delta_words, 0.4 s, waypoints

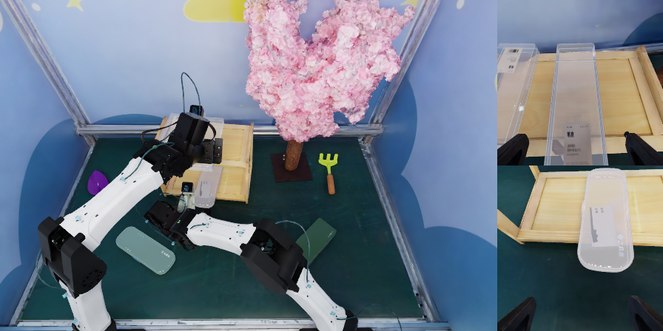R -179 818 466, -1 67 74, 100 5 -3, 91. L -129 612 568, 9 61 78, 99 0 -11, 92. Camera 890, 1 78 63, 100 -1 0

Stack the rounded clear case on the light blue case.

R right 21 down 5 away 15 cw 6 tipright 3 open 1 L up 1 tipaway 0 open 1
